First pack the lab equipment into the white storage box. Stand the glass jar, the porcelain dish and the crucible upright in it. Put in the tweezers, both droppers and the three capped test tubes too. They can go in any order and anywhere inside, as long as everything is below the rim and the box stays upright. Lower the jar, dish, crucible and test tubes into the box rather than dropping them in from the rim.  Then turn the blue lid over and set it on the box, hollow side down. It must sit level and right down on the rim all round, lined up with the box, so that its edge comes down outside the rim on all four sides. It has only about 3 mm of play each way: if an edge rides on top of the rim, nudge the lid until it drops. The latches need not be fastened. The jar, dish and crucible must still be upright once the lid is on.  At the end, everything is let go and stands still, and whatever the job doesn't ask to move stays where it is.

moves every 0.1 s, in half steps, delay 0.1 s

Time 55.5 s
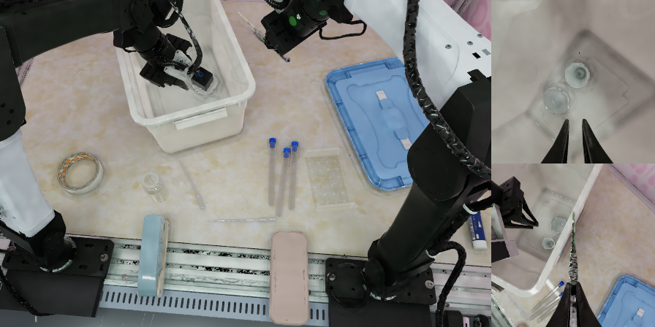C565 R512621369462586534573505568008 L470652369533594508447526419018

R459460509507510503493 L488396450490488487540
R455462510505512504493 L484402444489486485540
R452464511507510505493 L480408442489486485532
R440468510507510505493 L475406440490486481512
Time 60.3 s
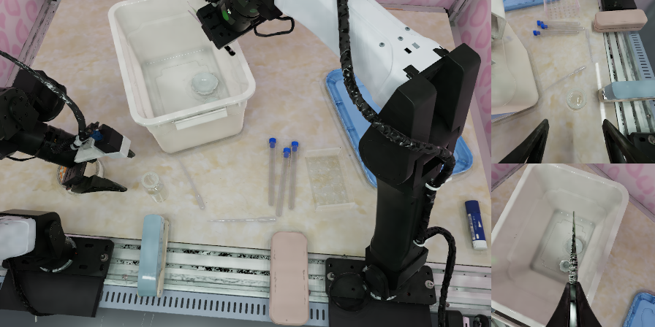C565 R488618371464584540577503564008 L447650316570571495492501400068

hold
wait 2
R488512508502504501493
R474524515502508501493
R460544523503510499493
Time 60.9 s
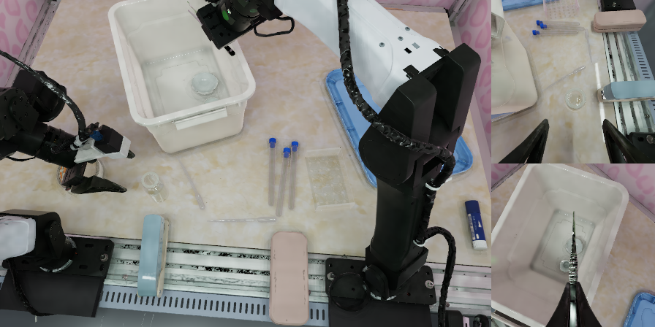C565 R488618371463584540577503564008 L446650316570571495492500400068

R447566524500512496493
R437590526499510493493
R439602529497512492493
R442594530499512493493 L512512524509496499500
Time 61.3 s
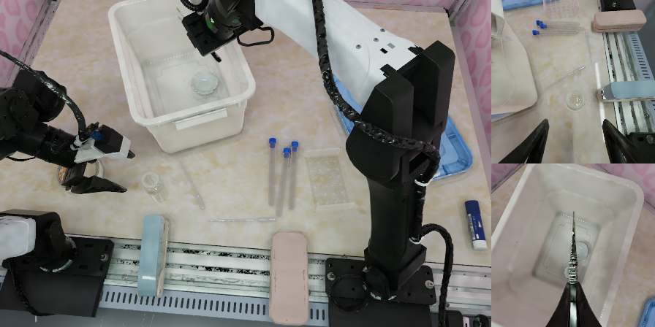C565 R481625372465585540578504562008 L446650316570571495492500400068

R444586531502512494493 L525524545518490499500
R445582534504512495493 L540542544519492497500
R446582532503512497493 L547550539517492496500
R446586532503512497493 L545552527512494498500
